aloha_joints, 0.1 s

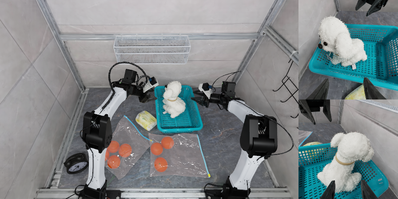R joints -4 111 80 -7 -63 -48, 491 -199 198, 44 85 -29, 90 -40 20, 42. L joints -16 123 111 -38 43 46, 490 42 211, 26 -79 -55, -96 -24 -11, 58. Camera -116 66 889, 64 0 -77, 0 -100 0
[-0.279, 2.140, 1.937, -0.661, 0.758, 0.798, 0.63, -0.077, 1.944, 1.391, -0.115, -1.091, -0.839, 0.46]

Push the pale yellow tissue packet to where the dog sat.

[-0.265, 2.252, 2.045, -1.001, 0.724, 1.135, 0.62, -0.077, 1.944, 1.391, -0.115, -1.091, -0.839, 0.46]
